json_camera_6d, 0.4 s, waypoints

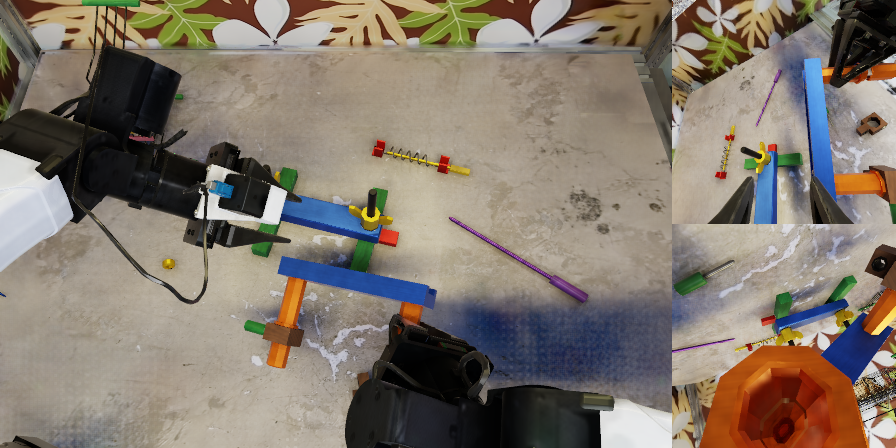R 77 111 573, -16 -39 90, -92 -28 -29, 22. L -55 -6 561, 86 27 44, -26 96 -9, 40. Camera 720, -1 -48 -88
{"right": {"position": [0.077, 0.111, 0.573], "rotation": [-0.363, 0.877, 0.316, -0.917, -0.277, -0.286], "gripper": 0.022}, "left": {"position": [-0.055, -0.006, 0.561], "rotation": [0.447, 0.035, -0.894, -0.259, 0.961, -0.092], "gripper": 0.040}}

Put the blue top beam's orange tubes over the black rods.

{"right": {"position": [0.074, 0.087, 0.551], "rotation": [-0.485, 0.787, 0.382, -0.859, -0.348, -0.375], "gripper": 0.000}, "left": {"position": [-0.034, 0.005, 0.563], "rotation": [0.404, 0.058, -0.913, -0.327, 0.941, -0.085], "gripper": 0.040}}
